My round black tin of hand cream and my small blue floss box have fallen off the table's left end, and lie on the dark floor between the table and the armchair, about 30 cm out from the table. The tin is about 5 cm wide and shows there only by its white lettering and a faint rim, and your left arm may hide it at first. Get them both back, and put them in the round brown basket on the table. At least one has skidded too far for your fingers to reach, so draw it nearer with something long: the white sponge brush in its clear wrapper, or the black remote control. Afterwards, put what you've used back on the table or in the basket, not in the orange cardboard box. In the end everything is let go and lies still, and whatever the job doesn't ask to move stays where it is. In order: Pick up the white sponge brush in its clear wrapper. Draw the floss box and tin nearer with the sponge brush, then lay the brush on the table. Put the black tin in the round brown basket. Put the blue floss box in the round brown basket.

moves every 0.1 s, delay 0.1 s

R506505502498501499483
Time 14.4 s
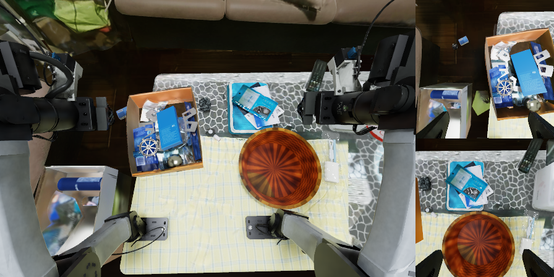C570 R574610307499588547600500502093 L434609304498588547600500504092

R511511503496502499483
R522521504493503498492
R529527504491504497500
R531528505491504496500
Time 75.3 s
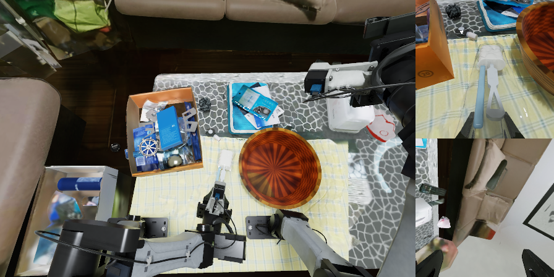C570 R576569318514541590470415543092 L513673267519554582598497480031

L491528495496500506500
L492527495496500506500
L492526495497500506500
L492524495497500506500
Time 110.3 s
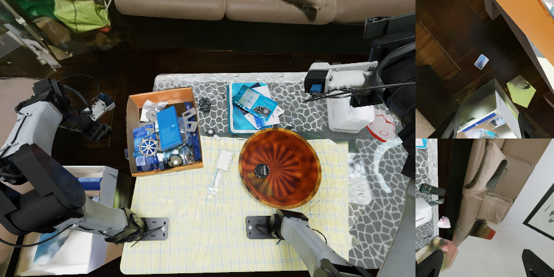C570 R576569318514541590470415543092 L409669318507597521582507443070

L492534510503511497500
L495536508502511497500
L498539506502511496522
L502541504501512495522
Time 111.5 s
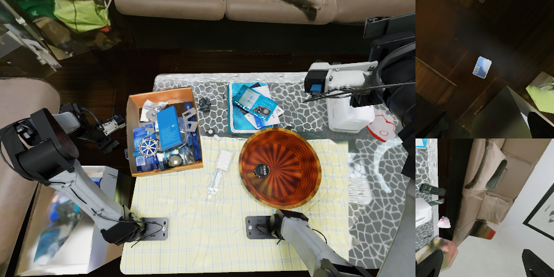C570 R576569318514541590470415543092 L401711322516597516565502424091

L500538508503511496500
L501538508503511496500
L500539508503511496500
L500539508503512496500
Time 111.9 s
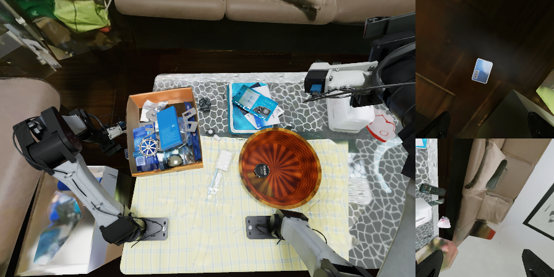C570 R576569318514541590470415543092 L399725324519597513558500418091

L500538508504511496500
L501538508504511496500
L501539508503511495500
L501539508503511495500
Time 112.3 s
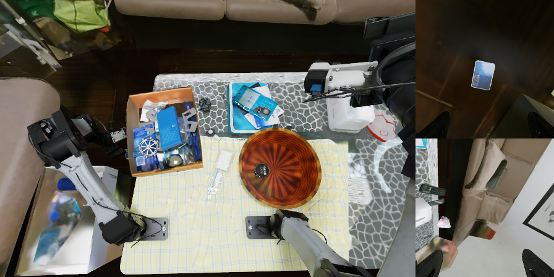C570 R576569318514541590470415543092 L397740325522597511549499413091

L501539507503511495500
L503536503502511495500
L504531503502510495500
L505524503502508496500
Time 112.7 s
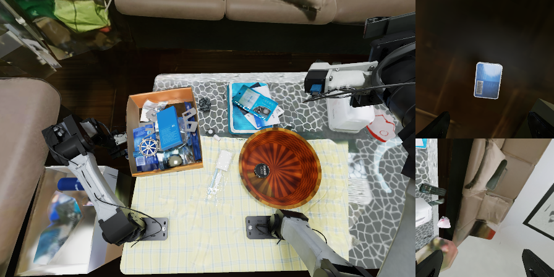C570 R576569318514541590470415543092 L395755327525597509540498408091

L505514504503506496500
L505511503502505496500
L505510502502505496500
L506511501502504496500
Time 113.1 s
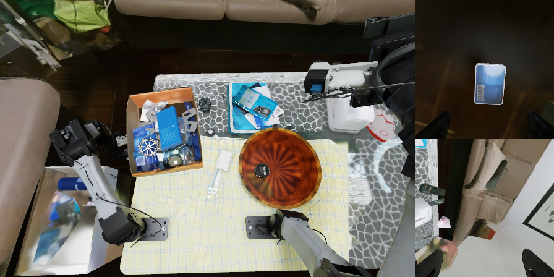C570 R576569318514541590470415543092 L395760328525596508536499407091

L507511499501504495500
L508510500501503495500
L507509501502503496500
L507508501502503496500
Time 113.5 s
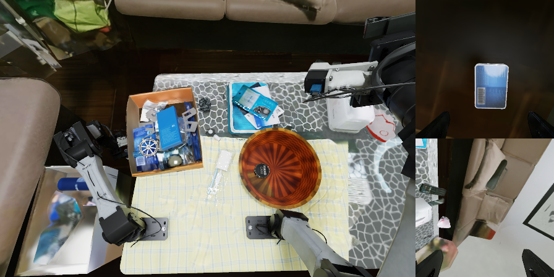C570 R576569318514541590470415543092 L394763328526596508534498406091

L507507501501503495500
L507505500501503495500
L507502500502502496500
L508500500502501496500
